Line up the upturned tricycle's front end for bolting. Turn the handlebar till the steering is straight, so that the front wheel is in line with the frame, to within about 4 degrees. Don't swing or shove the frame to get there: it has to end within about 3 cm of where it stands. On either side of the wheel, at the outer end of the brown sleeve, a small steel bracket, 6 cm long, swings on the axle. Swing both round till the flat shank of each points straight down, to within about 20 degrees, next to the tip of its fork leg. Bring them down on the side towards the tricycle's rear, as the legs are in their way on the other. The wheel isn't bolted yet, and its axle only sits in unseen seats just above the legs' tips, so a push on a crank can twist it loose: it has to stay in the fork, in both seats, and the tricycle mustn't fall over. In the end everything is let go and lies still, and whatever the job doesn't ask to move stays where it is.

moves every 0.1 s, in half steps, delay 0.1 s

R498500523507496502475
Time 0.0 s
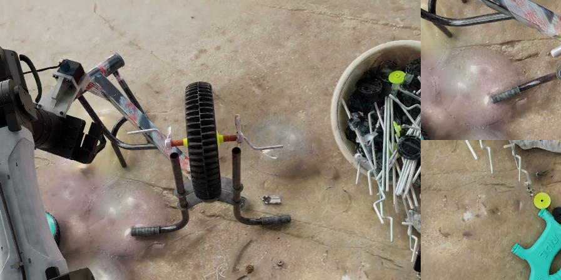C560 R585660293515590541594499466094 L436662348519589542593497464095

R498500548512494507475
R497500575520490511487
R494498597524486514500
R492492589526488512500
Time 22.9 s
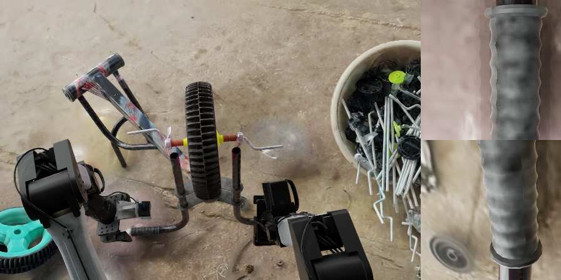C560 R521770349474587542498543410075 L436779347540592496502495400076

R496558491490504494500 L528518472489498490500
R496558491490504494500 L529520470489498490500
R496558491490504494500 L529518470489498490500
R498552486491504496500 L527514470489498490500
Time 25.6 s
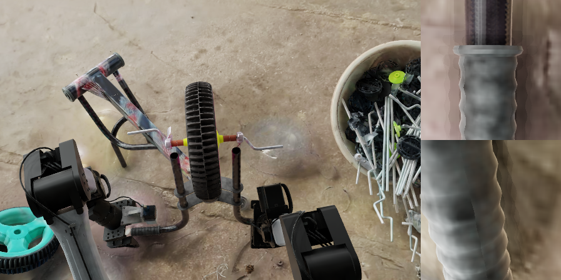C560 R521779349477589539496540408071 L440782344544589492502490401073

R497510505500500500488 L499500502502500501488
R497510505500500500488 L499500502502500501488
R499508504500500500488 L499500502500500500488
R499506504500500500488 L498500501500500500488
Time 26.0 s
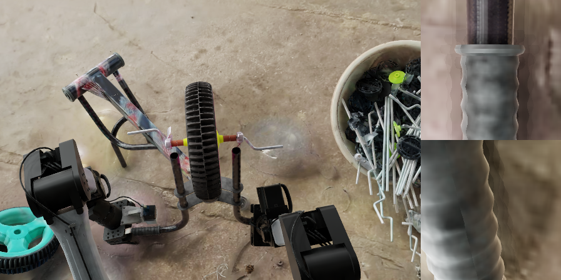C560 R521780349477589539496539408054 L440782344544589493502491400055

R499504504502500499488 L498500501500500500488
R499502504502500499488 L498500501500500500488
R499500504502500499488 L500500500500500500488
R496482518507500502488 L501494502500500500488
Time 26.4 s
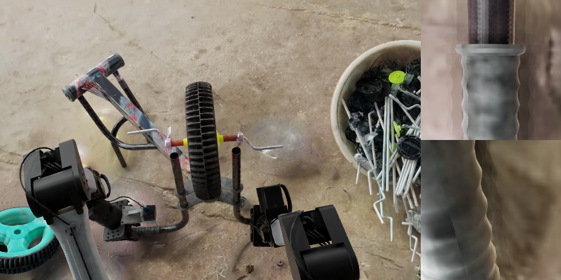C560 R521781349477589538496539408035 L440782344544590493502491400037

R492464533513500503488 L501488502501500498488
R490450542518498504488 L503482503501498498488
R488438549520498505488 L503476503501498498488
R488436551520494505489 L507476494501494496488
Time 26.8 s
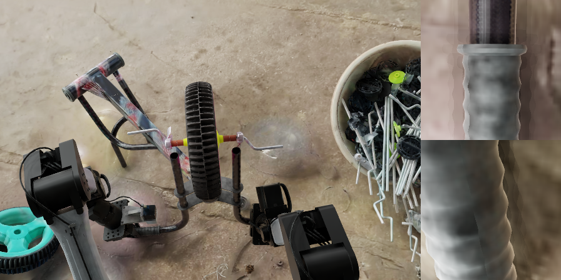C560 R520780350477589540496540408019 L440782344544590493502491400024

R487430559522488505490 L507474486501490496494
R487430568522482505494 L511474472501482496494
R485430576522474507494 L514474465501476496494
R484432583522468507494 L519474456499470496504
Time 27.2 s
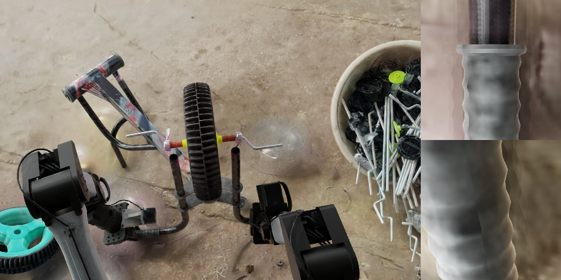C560 R520780351475589538503540408018 L440782340544590497508492401024

R481430586522464507504 L523476453498466494500
R478430590522460507500 L528476447498460494500
R477428593523458508500 L532476448498458492500
R473428594523454510500 L536474449500456492500
